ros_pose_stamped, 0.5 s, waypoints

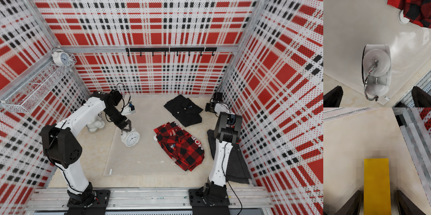R 591 -474 14, 57 -16 -81, -27 -96 0, 51. L 342 152 158, -7 -31 -95, -66 -70 27, 93. Camera -48 -67 793, 65 0 -76, -1 -100 -1
right_pose: {position: {x: 0.5909, y: -0.4739, z: 0.0139}, orientation: {x: 0.942, y: -0.129, z: 0.306, w: 0.042}}
right_gripper: {position: 0.0513}
left_pose: {position: {x: 0.3421, y: 0.1524, z: 0.1579}, orientation: {x: 0.921, y: -0.355, z: 0.022, w: 0.157}}
left_gripper: {position: 0.0927}

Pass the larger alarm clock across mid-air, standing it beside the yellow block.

right_pose: {position: {x: 0.5696, y: -0.4640, z: 0.0577}, orientation: {x: 0.941, y: -0.131, z: 0.310, w: 0.036}}
right_gripper: {position: 0.0518}
left_pose: {position: {x: 0.3372, y: 0.1316, z: 0.0913}, orientation: {x: 0.923, y: -0.359, z: -0.011, w: 0.141}}
left_gripper: {position: 0.0932}
